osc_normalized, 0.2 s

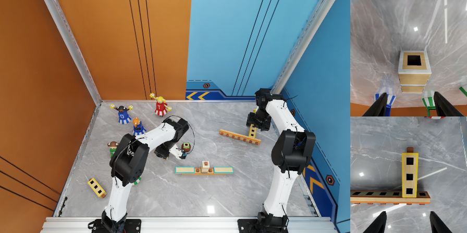R 445 -365 114, 14 -13 -98, -37 -93 7, 61. L 346 134 50, 16 35 -92, -93 38 -2, 64. Camera -122 63 883, 64 0 -77, 0 -100 0

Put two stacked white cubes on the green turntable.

[0.000, 0.000, 0.000, 0.000, 0.000, 0.000, -0.32, 0.000, 0.015, -0.038, -0.002, 0.004, -0.002, -0.36]
